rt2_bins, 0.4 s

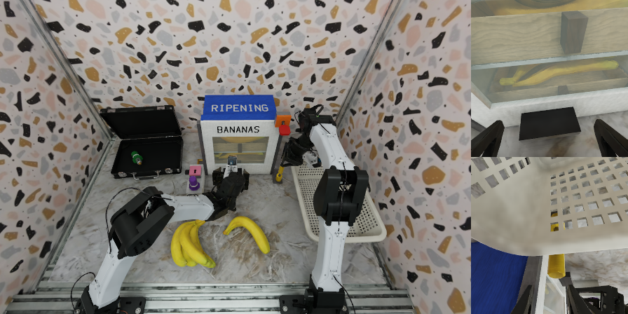R 471 -265 132, 16 33 -93, -96 27 -7, 36. L 454 -59 88, 94 -9 -32, -10 -99 -1, 95. Camera -60 -57 795, 64 -2 -77, -1 -100 1

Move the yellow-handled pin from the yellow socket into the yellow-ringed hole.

0 128 128 127 130 129 128 157 128 128 128 128 128 128 0
